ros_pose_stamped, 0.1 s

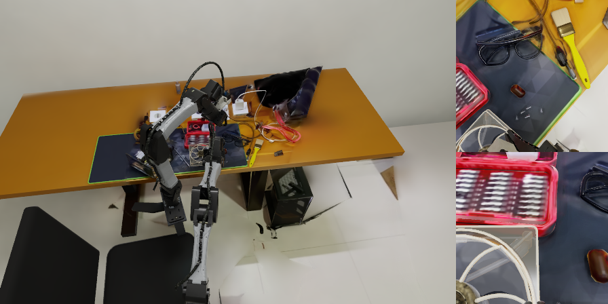R 255 408 72, 13 78 -61, 98 -19 -4, 5. L 302 409 264, 46 22 -86, 51 -86 5, 49. Camera 24 -494 1152, 21 62 -76, 94 -33 0
right_pose: {position: {x: 0.2555, y: 0.4079, z: 0.0716}, orientation: {x: -0.699, y: -0.563, z: -0.330, w: 0.292}}
right_gripper: {position: 0.0050}
left_pose: {position: {x: 0.3018, y: 0.4089, z: 0.2636}, orientation: {x: -0.929, y: -0.263, z: -0.258, w: 0.045}}
left_gripper: {position: 0.0493}

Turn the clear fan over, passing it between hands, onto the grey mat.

right_pose: {position: {x: 0.2599, y: 0.4065, z: 0.0503}, orientation: {x: -0.693, y: -0.579, z: -0.341, w: 0.262}}
right_gripper: {position: 0.0000}
left_pose: {position: {x: 0.2956, y: 0.4153, z: 0.2596}, orientation: {x: -0.929, y: -0.270, z: -0.245, w: 0.067}}
left_gripper: {position: 0.0499}
